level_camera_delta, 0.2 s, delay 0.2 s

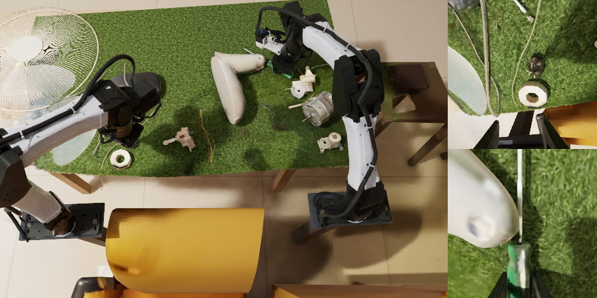R 183 1020 645, -20 97 12, 57 2 82, 23. L -272 918 367, -24 96 12, 86 27 -44, 41. Camera 1036, 1 94 34, 100 -1 0

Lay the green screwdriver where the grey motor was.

R505488515501510500477 L500500500500500500499
